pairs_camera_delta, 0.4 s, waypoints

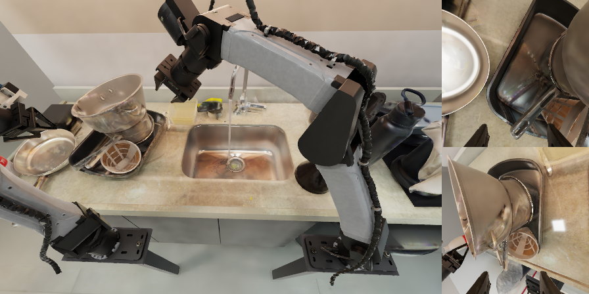R -150 -147 493, -63 26 73, 70 59 40, 47. L -511 -47 520, 18 18 97, 92 -39 -10, 55. Camera 718, -2 -62 -78

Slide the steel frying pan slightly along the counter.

R: position x=+0 y=+0 z=+0 rotation rx=+0.0 ry=+0.1 rz=+0.0 grip=-1 | L: position x=-66 y=+132 z=-8 rotation rx=+27.3 ry=-15.8 rz=+20.4 grip=+1
